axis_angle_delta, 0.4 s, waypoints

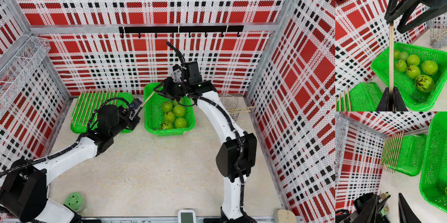R 472 -28 323, 40 80 -45, 20 -55 -81, 30. L 423 58 264, 82 -51 -24, -56 -73 -39, 6. Camera -125 -70 903, 64 0 -77, -1 -100 -1

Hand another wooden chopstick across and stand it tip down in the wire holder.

right position: 1.2 1.3 0.1; rotation: 0.25 -0.74 -0.62 3.2; gripper: 3.0
left rotation: 0.45 0.73 -0.52 0.1; gripper: 0.0
